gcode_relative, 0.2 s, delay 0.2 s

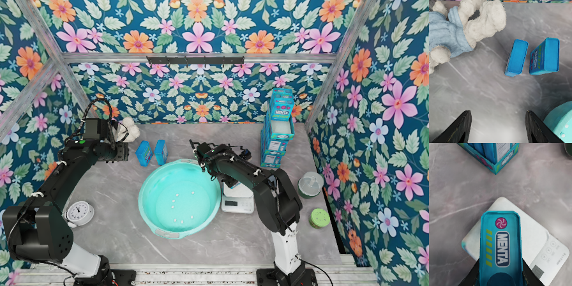R 361 -152 110, 34 -45 -82, -82 -57 -3, 33. L 415 305 196, 57 0 -82, 0 -100 0, 61. Camera -112 -61 905, 63 -1 -78, -1 -100 0

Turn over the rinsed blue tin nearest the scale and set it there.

T1 G91 G1 X0.4 Y0.1 Z-0.1 A0.0 B0.0 C0.0 S22.8
T2 G91 G1 X-0.5 Y0.4 Z-0.5 A0.0 B0.2 C-0.1 S60.4
